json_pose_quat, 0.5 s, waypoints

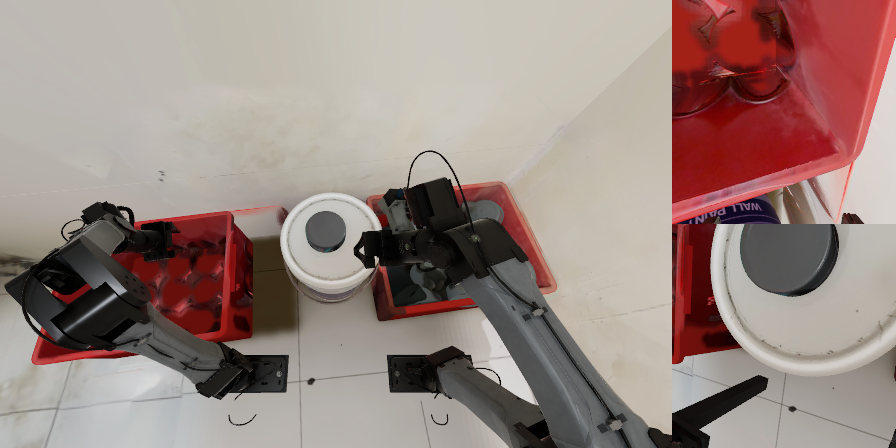R 245 -82 211, 26 46 -85, 21 -88 -42, 92. L 346 485 18, 39 -9 -92, 92 15 37, 55. Camera 52 5 728, 44 0 -90, 0 -100 0
{"right": {"position": [0.245, -0.082, 0.211], "rotation": [0.228, -0.959, -0.073, -0.153], "gripper": 0.092}, "left": {"position": [0.346, 0.485, 0.018], "rotation": [0.179, 0.646, 0.736, 0.095], "gripper": 0.055}}

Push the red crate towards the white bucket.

{"right": {"position": [0.248, -0.149, 0.207], "rotation": [0.116, -0.955, -0.135, -0.237]}, "left": {"position": [0.287, 0.436, -0.006], "rotation": [0.171, 0.662, 0.730, 0.003]}}
